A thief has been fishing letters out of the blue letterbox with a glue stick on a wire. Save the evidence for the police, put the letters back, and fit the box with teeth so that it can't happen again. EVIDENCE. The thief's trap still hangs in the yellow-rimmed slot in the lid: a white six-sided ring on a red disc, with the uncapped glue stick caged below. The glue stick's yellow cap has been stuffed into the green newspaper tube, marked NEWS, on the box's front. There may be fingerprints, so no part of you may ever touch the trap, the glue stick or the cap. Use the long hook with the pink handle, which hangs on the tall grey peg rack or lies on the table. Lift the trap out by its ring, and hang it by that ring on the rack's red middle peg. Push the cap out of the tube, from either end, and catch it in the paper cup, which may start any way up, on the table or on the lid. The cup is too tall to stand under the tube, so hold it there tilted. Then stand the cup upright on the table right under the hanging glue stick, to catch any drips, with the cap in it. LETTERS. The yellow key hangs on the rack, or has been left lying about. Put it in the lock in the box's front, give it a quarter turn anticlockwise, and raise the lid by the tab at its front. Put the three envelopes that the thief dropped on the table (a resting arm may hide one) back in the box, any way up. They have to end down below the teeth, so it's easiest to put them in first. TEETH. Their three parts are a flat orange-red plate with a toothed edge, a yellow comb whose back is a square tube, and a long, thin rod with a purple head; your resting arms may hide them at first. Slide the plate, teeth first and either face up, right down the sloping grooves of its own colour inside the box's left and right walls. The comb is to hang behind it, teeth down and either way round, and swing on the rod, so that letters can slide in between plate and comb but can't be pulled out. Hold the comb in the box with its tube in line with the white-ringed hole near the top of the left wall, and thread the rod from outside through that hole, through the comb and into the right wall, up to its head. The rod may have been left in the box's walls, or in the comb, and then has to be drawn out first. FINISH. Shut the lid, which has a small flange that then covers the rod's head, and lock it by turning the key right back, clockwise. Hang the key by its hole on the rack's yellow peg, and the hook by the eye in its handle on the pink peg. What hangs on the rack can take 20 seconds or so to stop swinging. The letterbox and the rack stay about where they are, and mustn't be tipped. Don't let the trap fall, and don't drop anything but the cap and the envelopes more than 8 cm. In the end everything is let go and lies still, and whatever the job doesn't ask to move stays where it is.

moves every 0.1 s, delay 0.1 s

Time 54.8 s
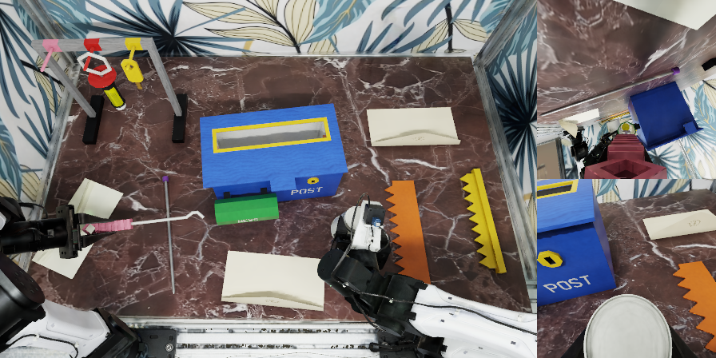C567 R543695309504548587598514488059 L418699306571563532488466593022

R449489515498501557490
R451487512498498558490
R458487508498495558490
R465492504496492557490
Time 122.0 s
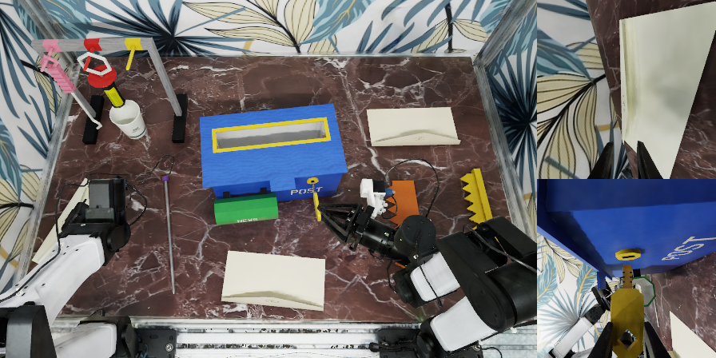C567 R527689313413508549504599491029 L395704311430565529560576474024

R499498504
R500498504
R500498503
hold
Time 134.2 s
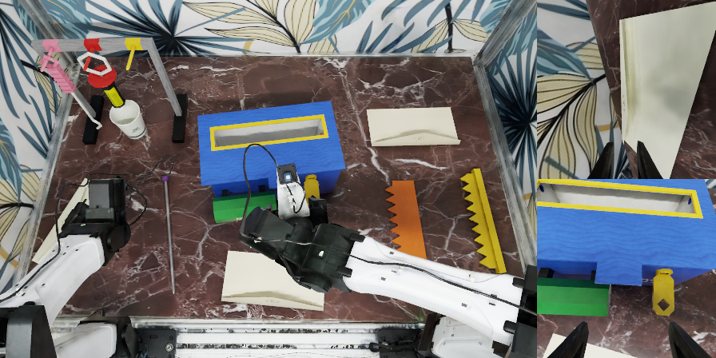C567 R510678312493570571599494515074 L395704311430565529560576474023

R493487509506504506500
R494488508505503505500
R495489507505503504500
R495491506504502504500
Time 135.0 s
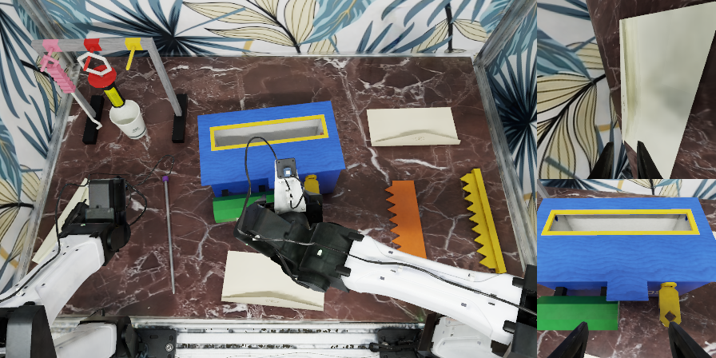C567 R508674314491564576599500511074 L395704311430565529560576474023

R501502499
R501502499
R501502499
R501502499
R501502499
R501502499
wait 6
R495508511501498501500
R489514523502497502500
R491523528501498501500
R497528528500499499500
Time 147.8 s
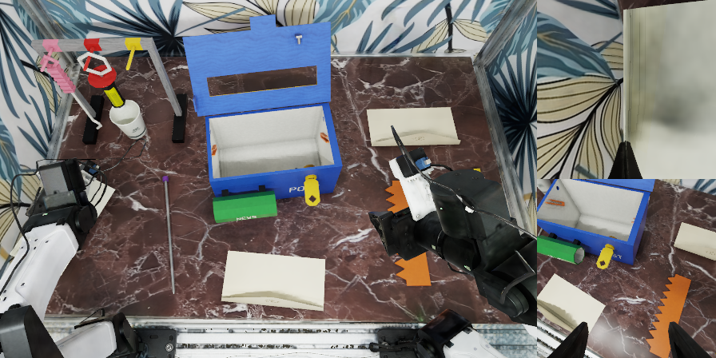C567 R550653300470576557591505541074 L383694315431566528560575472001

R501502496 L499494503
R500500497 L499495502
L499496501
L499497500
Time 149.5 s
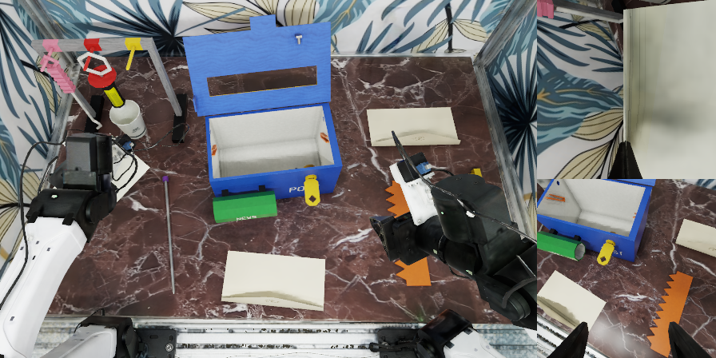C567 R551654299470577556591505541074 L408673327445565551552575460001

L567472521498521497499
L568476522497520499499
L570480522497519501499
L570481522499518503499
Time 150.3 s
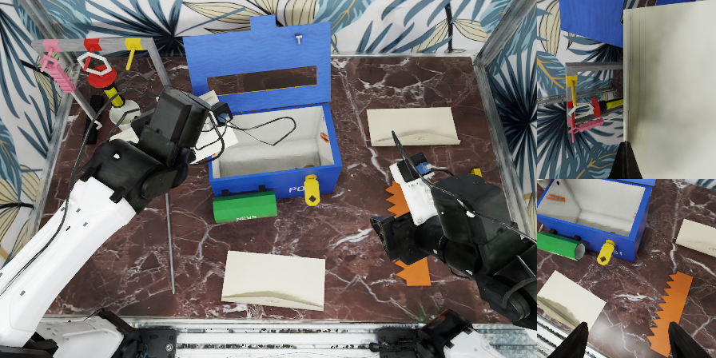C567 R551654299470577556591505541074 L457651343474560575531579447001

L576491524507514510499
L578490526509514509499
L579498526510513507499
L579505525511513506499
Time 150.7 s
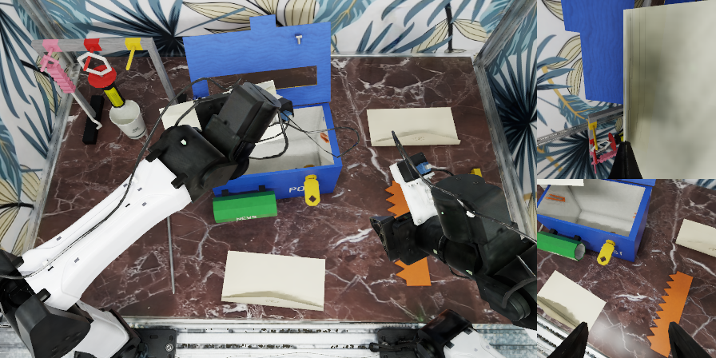C567 R551654299470577556591505541074 L483647349484553583516585449001

L558522519508509504499
L538535514505506502499
L518540510503502501499
L510545507
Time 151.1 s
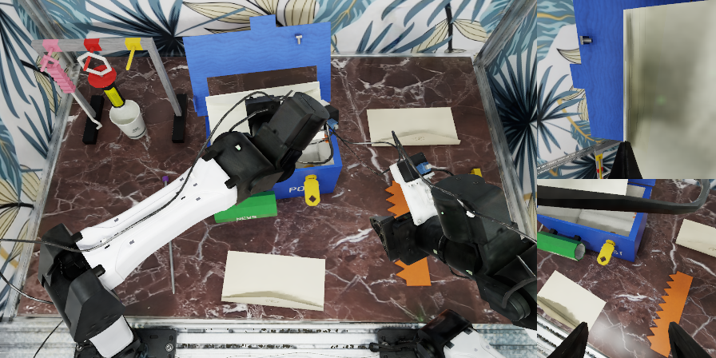C567 R551654299470577556591505541074 L500652352491547588509588454001

L507552506
L506559504499501501499
L504566500492502502499
L502569497485503503499
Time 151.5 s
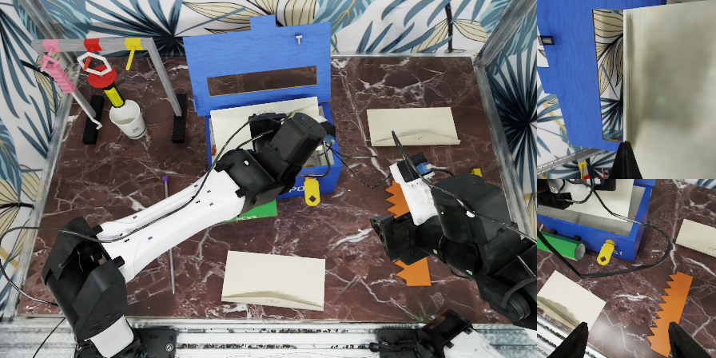C567 R551654299470577556591505541074 L500666352490547588507588453001

L501564495473503501499
L497563493462503500499
L497553499460502497499
L498545501460501495499
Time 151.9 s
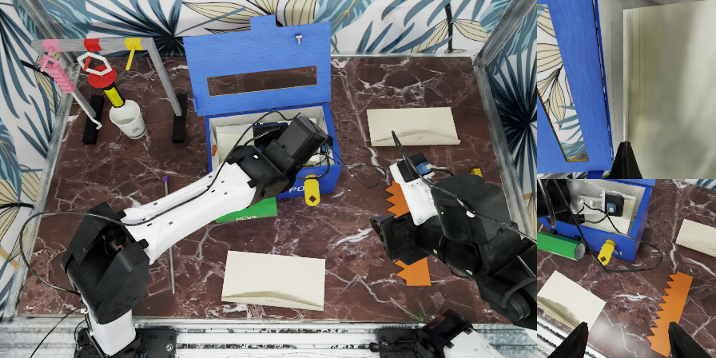C567 R551654299470577556591505541074 L501679353491564576506577436001

L501547503469501495499
L504551504476502496499
L501559497482502500499
L499561494487501502499
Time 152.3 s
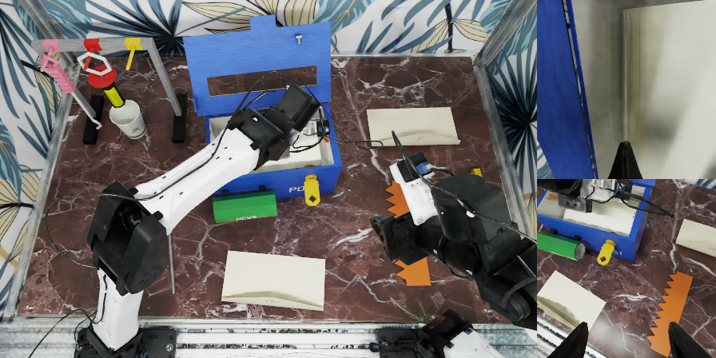C567 R551654299470577556591505541074 L501687358494580560511560421001

L499546494491501501499
L499534495493501500499
L501525497495501499499
L501521498495501499499
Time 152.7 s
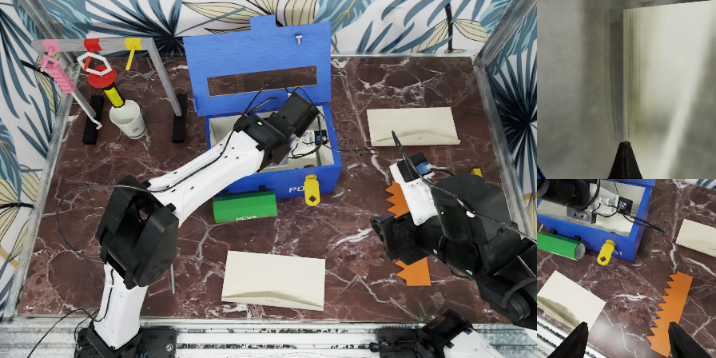C567 R551654299470577556591505541074 L501695357493583555509556417001

L499522497495501500525
L499522497495500500525
L498521497495500501517
L499516498496500501500
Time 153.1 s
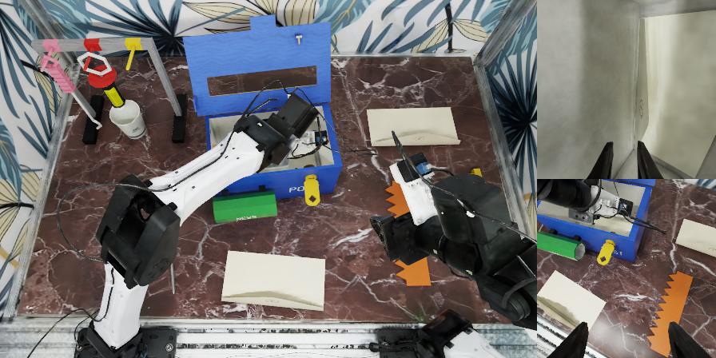C567 R551654299470577556591505541074 L501698357494584553509554416025

L499508498
hold
L500498500
L500497500
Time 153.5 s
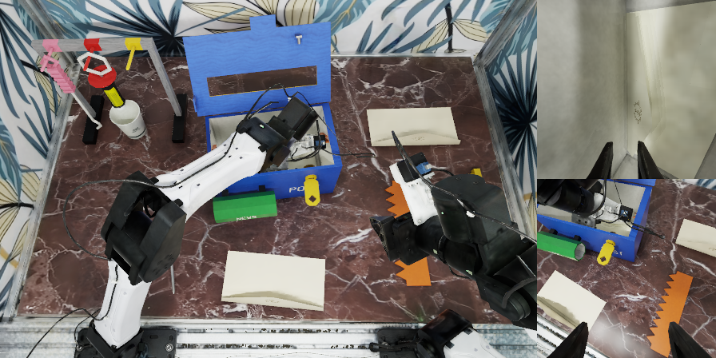C567 R551654299470577556591505541074 L501701356494586551509552415025

L499497500
L500497500
L500497500
L500497500
L500497500
L500497500
L500497500
L500497500
L500497501
L500497501
L500497501
L500497501
L500497501
L501497501
L500497501
L500497501
L500498501
L500498501
L500498501
L500498501
L500498501
L500498501
L500498501
L500498501
hold
L497489499499500502500
L493480497497501503500
L491469497495501504500
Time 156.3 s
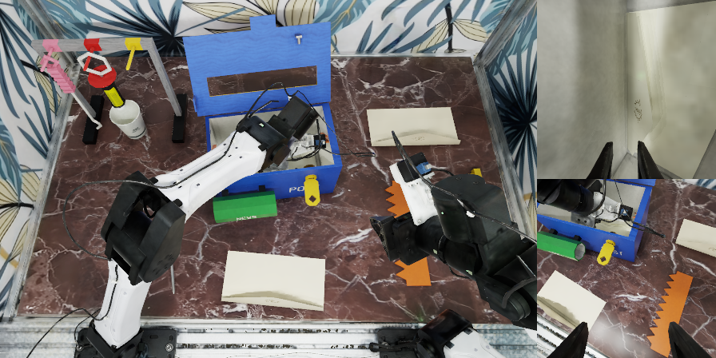C567 R551654299470577556591505541074 L501699356494586551509551415025

L489466494493501505500
L493454490490503500500
L498449485487505497500
L503461459478510487509
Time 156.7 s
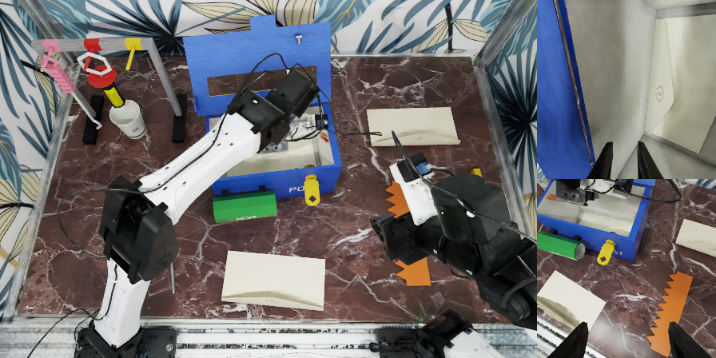C567 R551654299470577556591505541074 L500681359496586552510552415025

L507479434470515479509
L504507411464518478505
L505508405465518476500
L507509408469516474500
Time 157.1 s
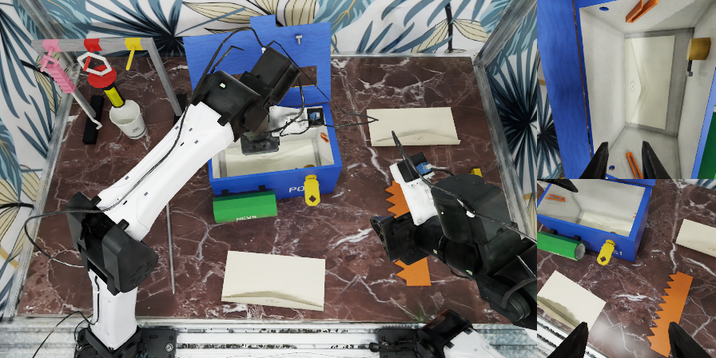C567 R551654299470577556591505541074 L499671343516593532509531405033

L510512414472514473500
L511521418475512472500
L512526423477510471500
L511530426479508470500
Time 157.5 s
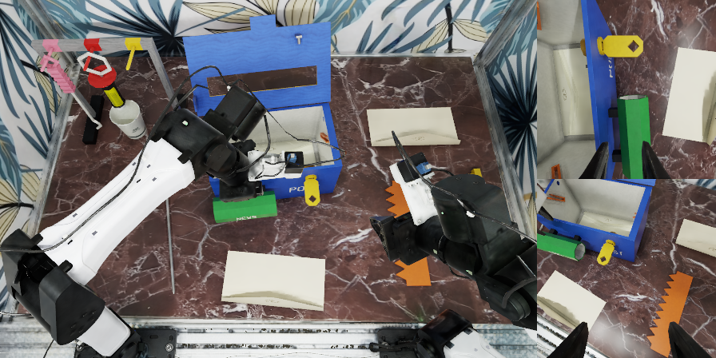C567 R551654299470577556591505541074 L496675316538593504503503400033

L511529430480507469500
L508531432481506469500
L505532433481506470500
L499533437482504476500
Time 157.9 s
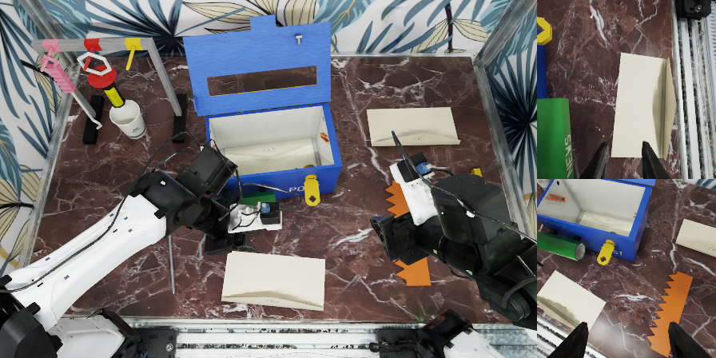C567 R551654299470577556591505541074 L493688292557581484497483401033

L494532442483503483500
L499518463488503487500
L504505480492503490500
L508497491495503492500
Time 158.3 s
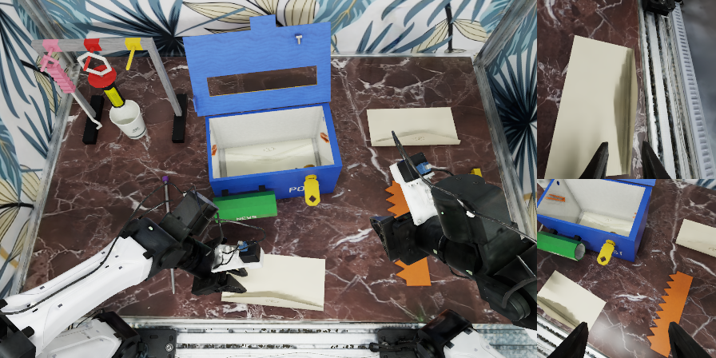C567 R551654299470577556591505541074 L489699277566570474493471405033

L506497492495502494500
L503499491495502495500
L503500490494502496500
L501501490495502497500
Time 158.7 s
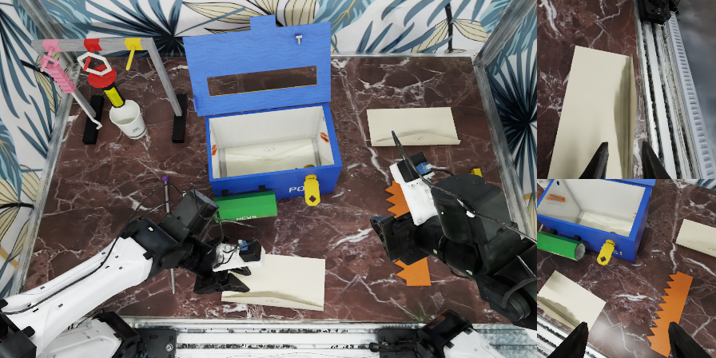C567 R551654299470577556591505541074 L491698277568568473491471405033

L500502492496501499500
L500503495497501500500
L500502497
L500502498
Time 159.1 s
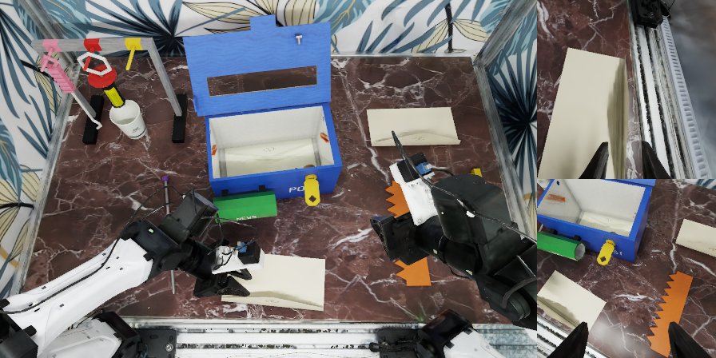C567 R551654299470577556591505541074 L491698275570565470490468406033

L499502499
hold
hold
hold
hold
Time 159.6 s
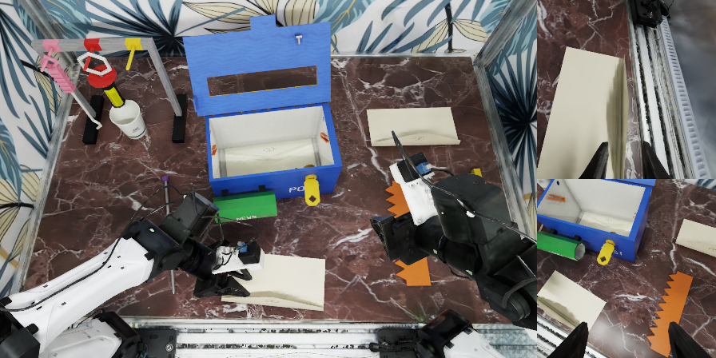C567 R551654299470577556591505541074 L491698275570565470490467406033

hold
L518508502502497498500
L537516505505495495500
L538527495503497498500
L533531491502499501500
L522518499503497500500
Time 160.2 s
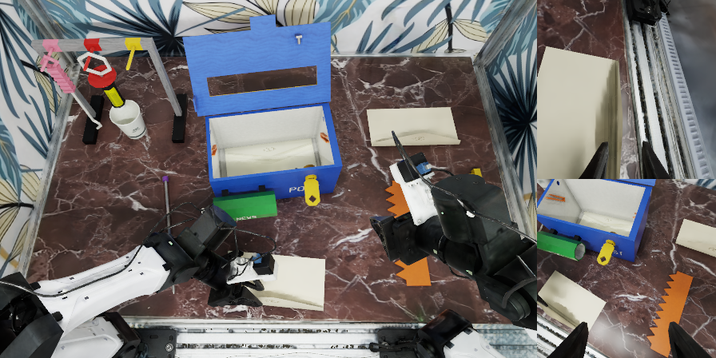C567 R551654299470577556591505541074 L498705270568564466488464407033

L514507507504496499500
L509498513505495497500
L507498512505496498500
L504499510505497499500
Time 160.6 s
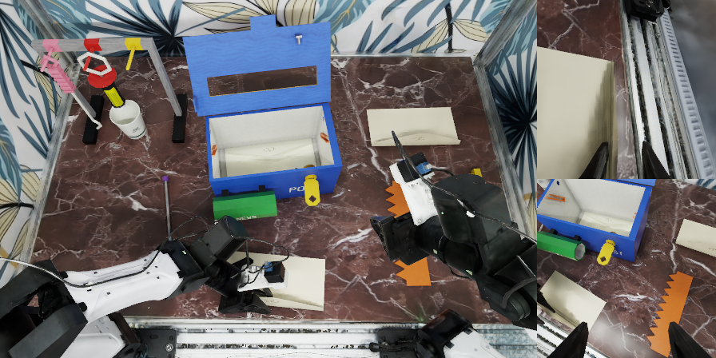C567 R551654299470577556591505541074 L501709268568564465487464408033

L503500508504498500500
L502500506503498500467
L501500505502499500467
L501499503501499500486
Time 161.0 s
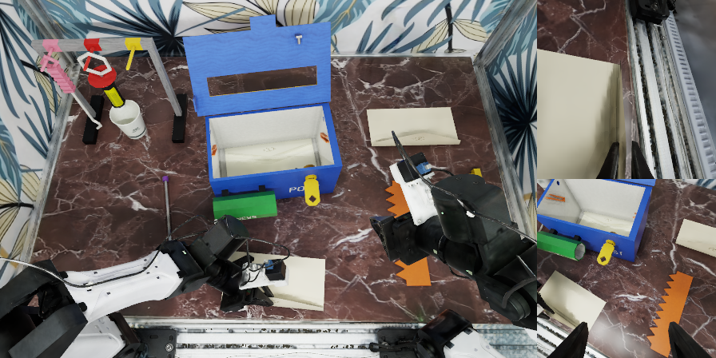C567 R551654299470577556591505541074 L502709269569565469489466407007

hold
hold
hold
hold
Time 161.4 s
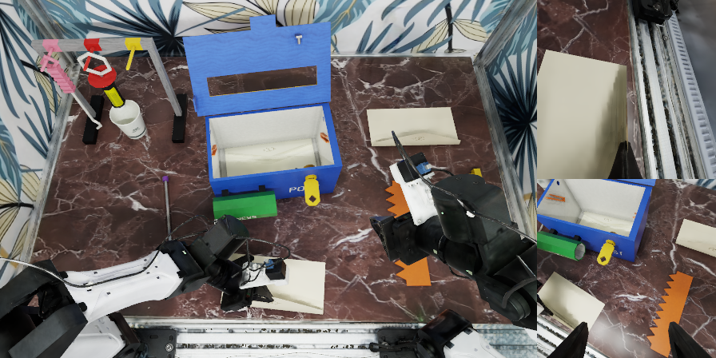C567 R551654299470577556591505541074 L502709270569565469490467406001

hold
L501499501
L501499502
L500500503
L500500504
L499500503499500501499
L497499500498501502499
L495489497497501504499
L492480494496501505499
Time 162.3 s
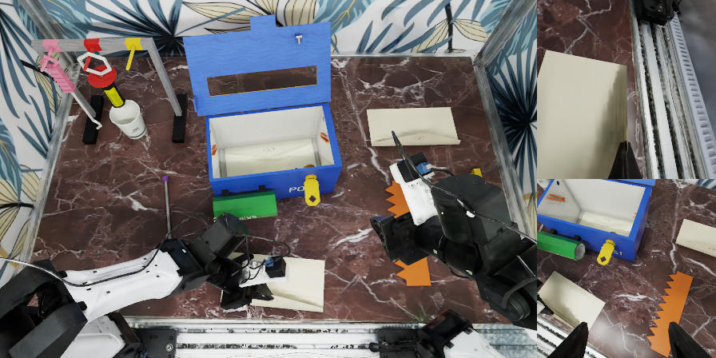C567 R551654299470577556591505541074 L502708270569566470491466406001

L493463494496501504499
L493452494497501503499
L498444498500501500499
L501442500501501498499
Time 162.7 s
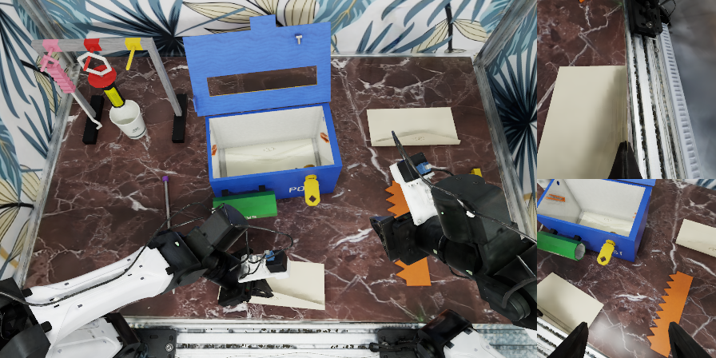C567 R551654299470577556591505541074 L502696271569566470491466406001

L499462498
L497482495
L493499492496501503499
L494502493497501503499
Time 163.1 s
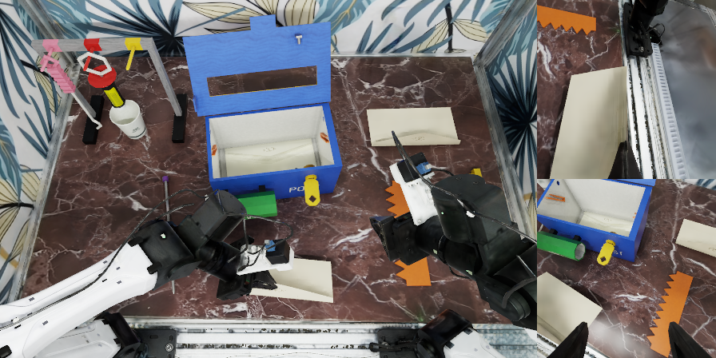C567 R551654299470577556591505541074 L503684273571565472490469405001

L497500495
L498499496
L499499497
L500498498
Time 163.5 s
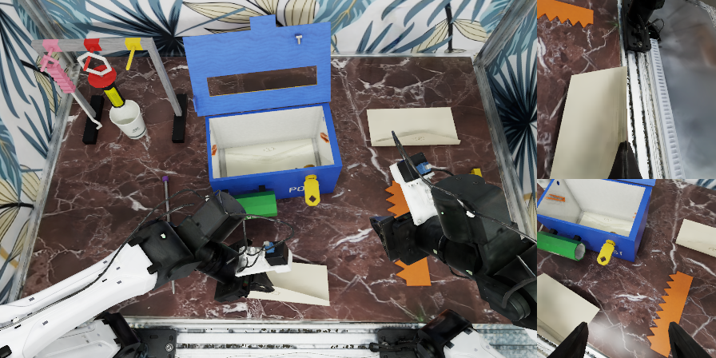C567 R551654299470577556591505541074 L502685272569566470491467406001

L500497499
L501497499
L501497500
L501497500
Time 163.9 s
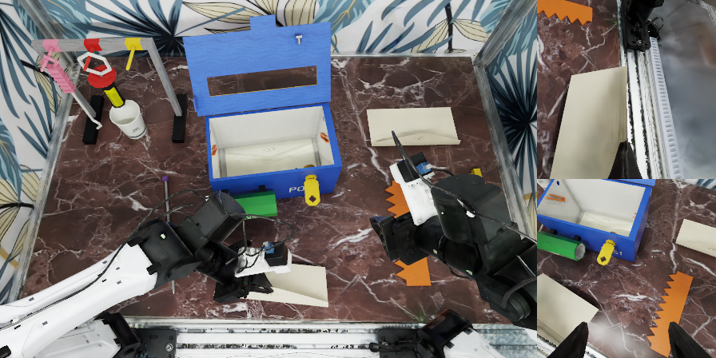C567 R551654299470577556591505541074 L502685271569566470491467406001

L501498501
L501498500
L501498500
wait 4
R506503513498512502463 L501488504495497505499
R512507526496524504463 L501477509491494512499
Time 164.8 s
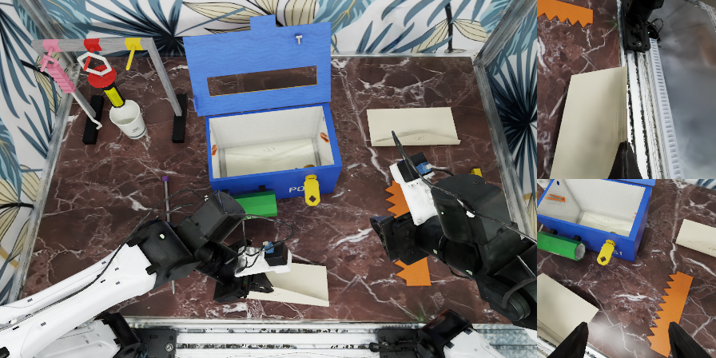C567 R551654299470577557591506541066 L502684271569566470491467406001

R518513540493536504481 L508460521490492514499
R522519550491544504500 L510456528489491517499
R524522554491547503500 L506458537493493515499
R526518555494548504500 L501460544497496512499
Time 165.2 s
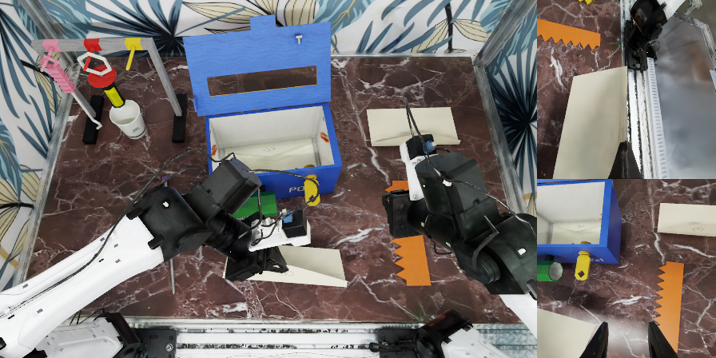C567 R555661309486583555599510510038 L509664280568567471495464407001

R528514554497549504500 L492468554502499506499
R529513553498549504500 L487474561506502502499
R529517552498549503500 L478488566507502499499
R530521550497549502500 L476496568506503496499
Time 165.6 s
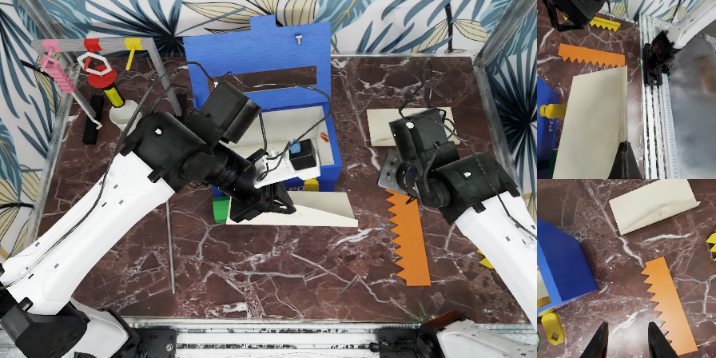C567 R563669326509588546593510463038 L511647301571568480499472404001

R531523548497550501500 L474508568500499498499
R533524546498550501500 L476514569496495500499
R535526541497550500500 L485515565494493502499
R536528537497550500500 L492513560494492503499
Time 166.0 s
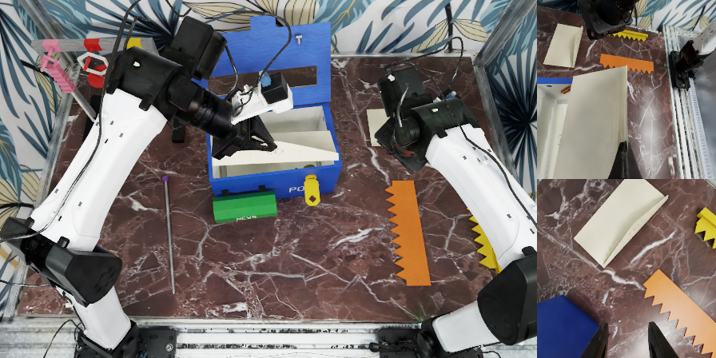C567 R570678344525591534565511425038 L503644327574566489504480402001

R536530535497549499500 L500518545497495501499
R536532533497548498500 L502528530498496500499
R533530530498540498500 L500541514497498501499
R529527527498532497500 L501542513
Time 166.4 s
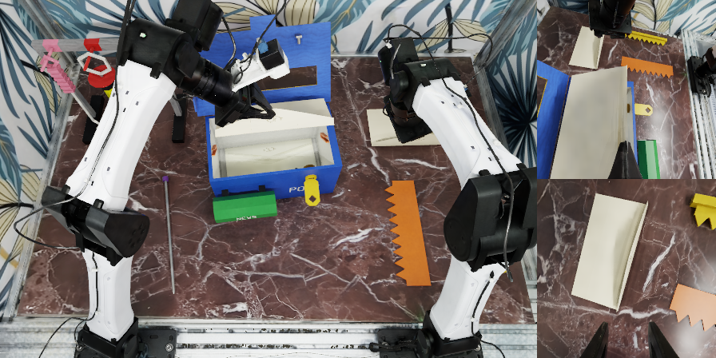C567 R579688361534592521524513404038 L504649341575566493508480402001

R521517510497520497500 L500538510503498499499
R514508498496512496500 L500535509505498498499
R510504487494506495500 L498538506503498498499
R509502488494504495500 L499542506501498498499
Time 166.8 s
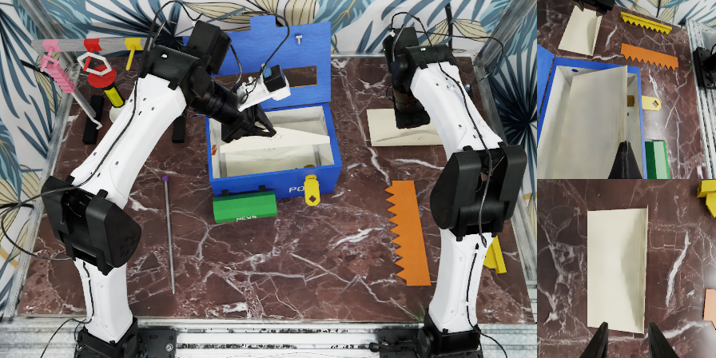C567 R584693368536592516504516401038 L504664341574567490508476403001

R509502490495503495500 L499546504497498498499
R509502491495502495500 L499547502494498498499
R507503492495501496500 L498544500493498498499
R505503494496501497500 L496547498490498499499
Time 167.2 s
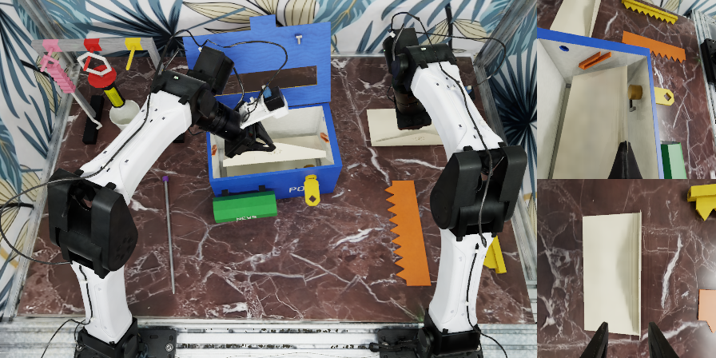C567 R585692366538591514502514401038 L504678341574566488508473404001

R503504496497500498500 L496538498491498500499
R501503498 L497530500492499500499
L498521500494499501499
L498517499494499501499
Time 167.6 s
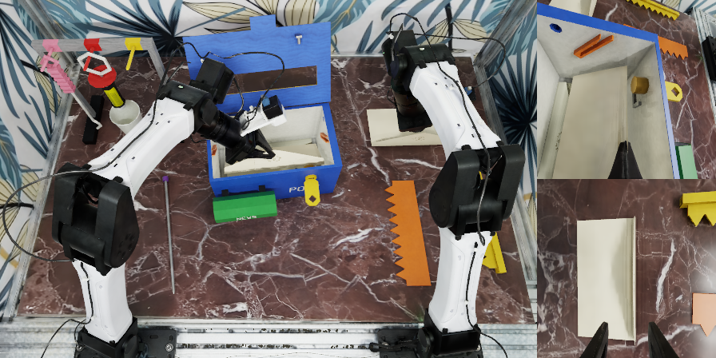C567 R586693365540591511502511401038 L503684340575565486508470405001

L497517499494498501525
L497517499494498501525
L497515499495499501518
L497512499496499501500
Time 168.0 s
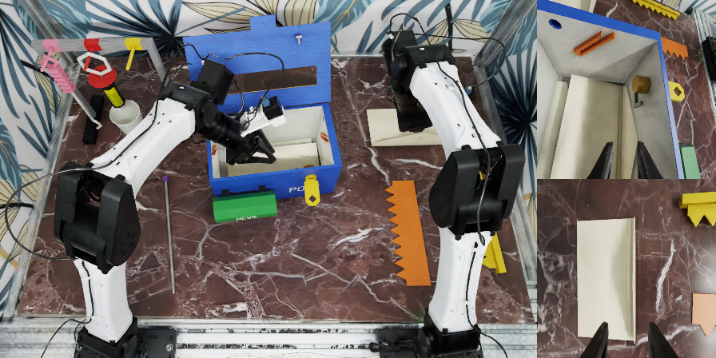C567 R586693365540591511502511401038 L503686340575565485509469405024

L498506498
L499502498
hold
hold
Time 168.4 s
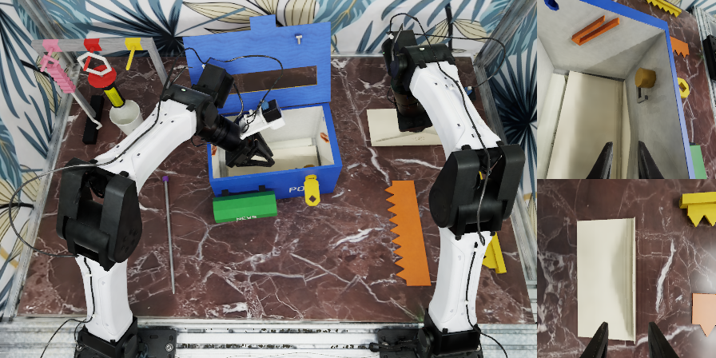C567 R586693365540591511502511401038 L503689340574565484510466407025

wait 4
R505511506502499501500 L493489495497500501500
R510522511503499501500 L486479489493500503500
R514530510 L472462489489497508500
R517532510 L462447491489494511500
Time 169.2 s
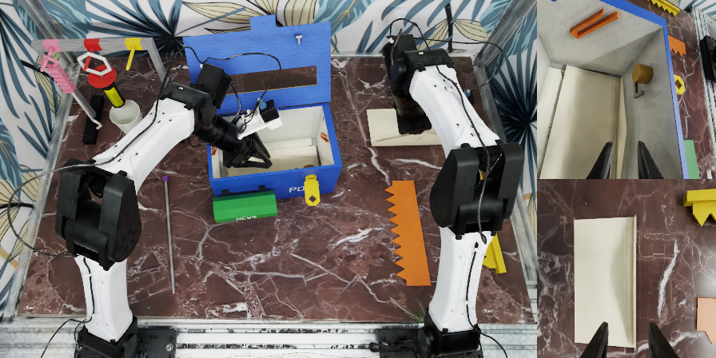C567 R588697366541591511502511401038 L500687339573566481512461409025

R515530506501499500500 L448453492485485519509
R512527503499500501500 L436469488479478528509
R506516504 L432484485478472532505
R502507503 L433490486480469533500
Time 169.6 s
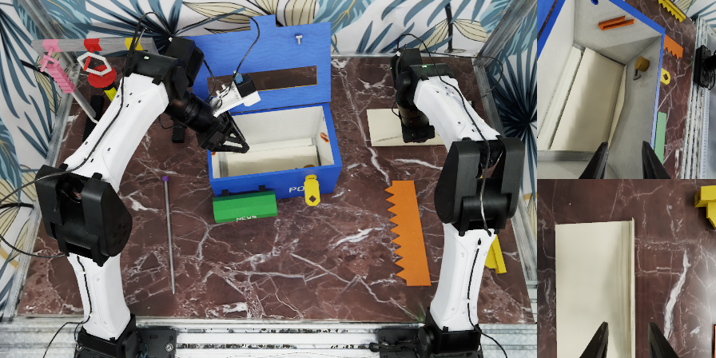C567 R593707366541591509501509400038 L487674342567573484531453417033

R499501502 L434500484484465532500
R499499502 L436505484489463532500
L437514481492460531500
L440521484496459531500
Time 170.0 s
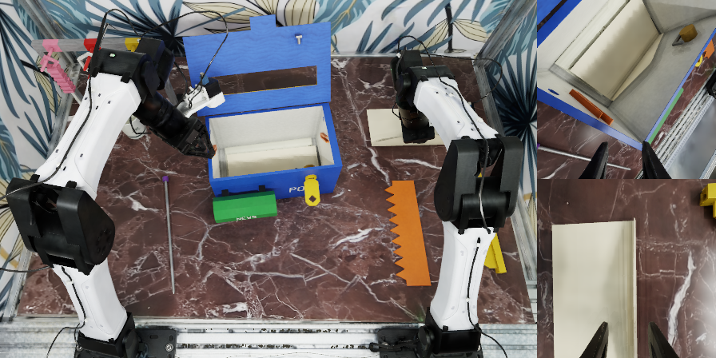C567 R594709366541591509501510400038 L468677337549587488568454444033

R499499500500499501462 L443530488496459531500
R499499500500499501462 L445536492496459532500
R500499500501499500485 L448541497494460531500
L450544499492462530500
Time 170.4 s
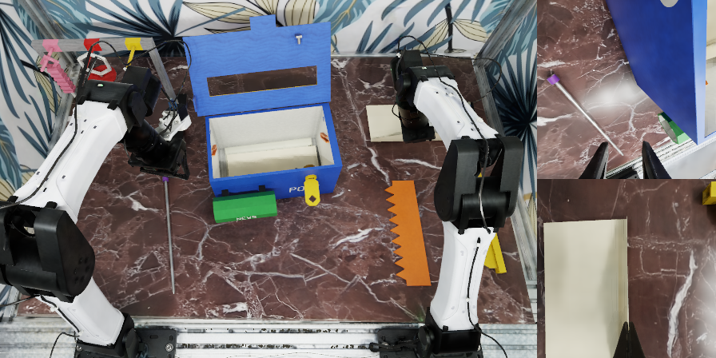C567 R593709366540591509502509400001 L451691329524597491596475485033

R500497499 L456538504491469525500
R500497498 L461537506489475521500
R500497494 L472526504492485515500
R500497491 L481511503496492511500
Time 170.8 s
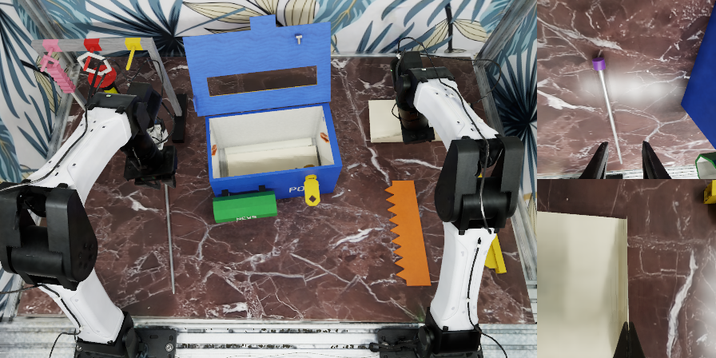C567 R593709366540591510502510401001 L443702330512598485599490511033

R501495488498500500500 L488497503501497508500
R501493484496500500500 L490495503501499507500
R501479482493500500500 L490495503501500507500
R501465478491500500500 L490495503501500507500
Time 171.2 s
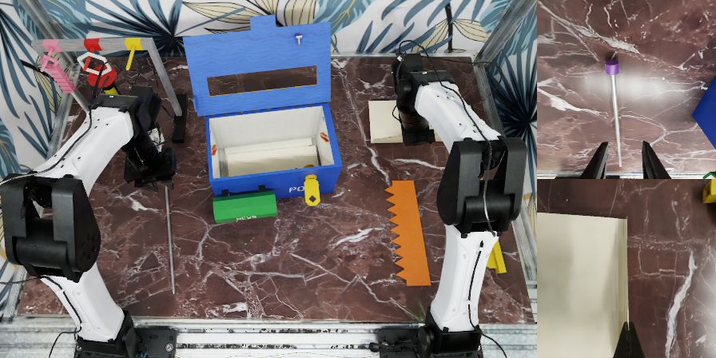C567 R593709365540591511502511401001 L441704330509598483598493516033

R501444489497500500500 L492495501501500506500
R500426504504501500500 L494497499500500504500
R500438506506501500500 L496498497
R500457500504501500500 L499498498
